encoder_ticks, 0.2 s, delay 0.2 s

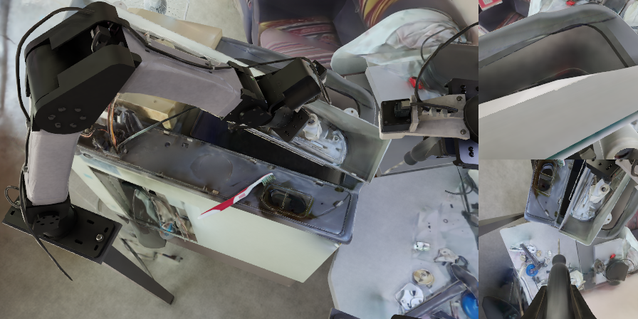R joints 11 82 94 -92 -8 -98, 247 -234 263, 13 19 -97, 93 31 18, 23. L joints -48 118 75 -12 -16 -17, 370 -25 45, 57 -21 -79, -43 -90 -6, 7. Camera -76 -77 705, 42 16 -89, 36 -93 0
2168,2986,3116,1006,1952,939,23,1506,3385,2897,1909,1872,1853,7

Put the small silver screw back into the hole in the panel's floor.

2168,2986,3116,1006,1952,939,0,1491,3321,2890,1846,1860,1846,3
